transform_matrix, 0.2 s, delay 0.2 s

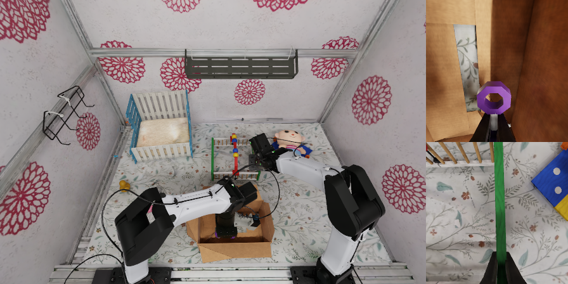R 424 -141 72, 53 -2 -85, -1 -100 2, 9. L 136 16 53, -20 -1 -98, -98 -4 20, 9. Camera -57 52 803, 64 1 -77, -1 -100 -1
right matrix: 0.846 -0.011 0.532 0.424 0.001 -1.000 -0.024 -0.141 0.533 0.021 -0.846 0.072; gripper: 0.009
left matrix: 0.043 -0.979 -0.201 0.136 -0.999 -0.042 -0.006 0.016 -0.002 0.201 -0.980 0.053; gripper: 0.009

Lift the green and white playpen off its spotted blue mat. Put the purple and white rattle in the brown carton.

right matrix: 0.848 0.001 0.529 0.423 0.007 -1.000 -0.008 -0.136 0.529 0.010 -0.848 0.062; gripper: 0.000
left matrix: 0.021 -0.973 -0.228 0.128 -1.000 -0.024 0.009 0.016 -0.014 0.228 -0.974 0.042; gripper: 0.000
